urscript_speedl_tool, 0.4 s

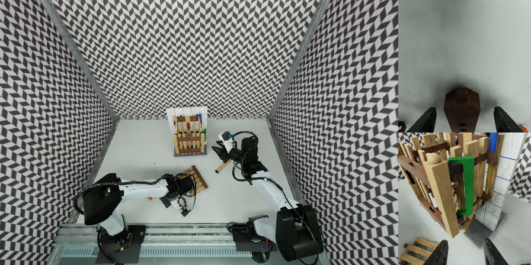R 76 662 459, -72 27 64, 67 2 74, 35. L -155 871 275, -18 97 19, -74 0 -68, 57. Camera 887, -1 77 63, 100 1 0

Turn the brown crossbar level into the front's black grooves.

speedl(in_tool([0.000, 0.000, 0.000, 0.00, 0.00, 0.00]), a=5) # right
rq_move(155) # right
speedl(in_tool([-0.001, 0.000, 0.001, 0.00, 0.00, 0.00]), a=5) # left
rq_move(95) # left
